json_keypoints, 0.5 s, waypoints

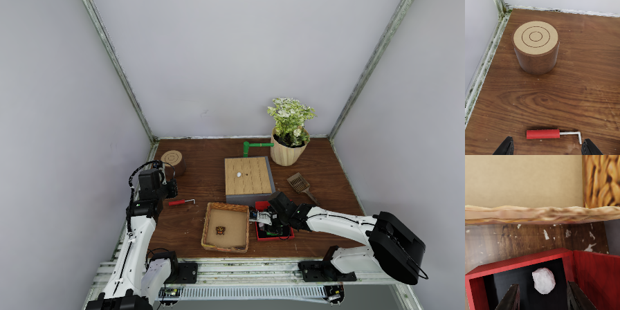R 182 -71 47, 19 45 -87, 98 -13 15, 45. L 297 338 203, 76 8 -64, 11 -99 0, 60. Camera -121 62 873, 65 0 -76, -1 -100 -1
{"right": {"points": [159.2, -125.2, 151.1, 150.2, -66.4, 41.9, 214.0, -74.8, 51.5]}, "left": {"points": [205.1, 328.8, 279.8, 300.8, 298.6, 202.6, 292.2, 378.4, 202.5]}}

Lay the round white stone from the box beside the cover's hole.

{"right": {"points": [160.4, -124.2, 126.6, 150.1, -66.3, 17.0, 214.6, -74.5, 26.2]}, "left": {"points": [205.1, 328.7, 280.0, 300.8, 298.0, 202.9, 292.1, 378.9, 202.8]}}
